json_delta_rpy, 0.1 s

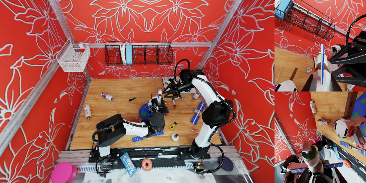R 309 -107 279, -13 88 -46, -12 -48 -87, 41. L 274 -69 271, 98 -16 9, -19 -88 43, 28. Camera -148 96 863, 64 -2 -77, -3 -100 1

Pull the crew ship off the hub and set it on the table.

{"right": {"position": {"x": -0.1, "y": 1.3, "z": -0.9}, "rotation": {"roll": 0.3, "pitch": -0.3, "yaw": 0.0}, "grip": 0.43}, "left": {"position": {"x": 0.0, "y": 0.5, "z": 0.0}, "rotation": {"roll": 0.0, "pitch": 0.0, "yaw": 0.2}, "grip": 0.00}}
